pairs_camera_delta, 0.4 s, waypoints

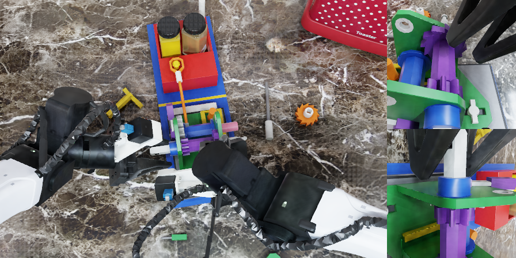R 25 43 757, -35 -32 88, -12 -92 -38, 30. L -55 44 780, 90 6 43, 12 92 -36, 37. Camera 853, -1 -36 -93

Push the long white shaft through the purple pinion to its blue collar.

R: position x=+76 y=-16 z=-35 rotation rx=-2.4 ry=-5.9 rz=+22.0 grip=-1 | L: position x=-8 y=-5 z=+7 rotation rx=+0.0 ry=-2.2 rz=-1.6 grip=+2
